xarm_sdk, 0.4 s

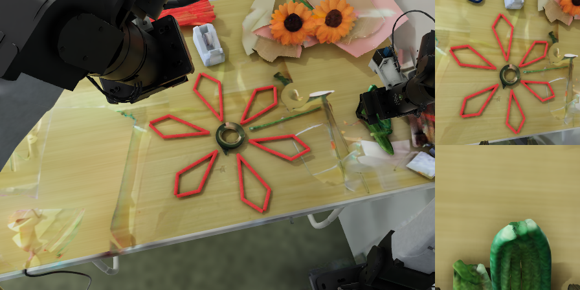R 347 -474 18, 34 2 -94, 6 -100 0, 85. L 304 -12 321, 44 -31 -84, 1 -94 34, 27. Camera -4 1 703, 44 -13 -89, -23 -97 3
right.set_servo_cartesian([346.5, -474.5, 18.0, -179.8, -19.8, 3.4])
right.set_gripper_position(785)
left.set_servo_cartesian([303.9, -12.0, 320.7, 157.9, -24.3, 9.8])
left.set_gripper_position(252)

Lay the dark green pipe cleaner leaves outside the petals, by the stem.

right.set_servo_cartesian([344.7, -473.7, 16.4, -179.8, -19.7, 3.4])
right.set_gripper_position(745)
left.set_servo_cartesian([304.0, -11.9, 320.4, 158.0, -24.3, 9.9])
left.set_gripper_position(258)
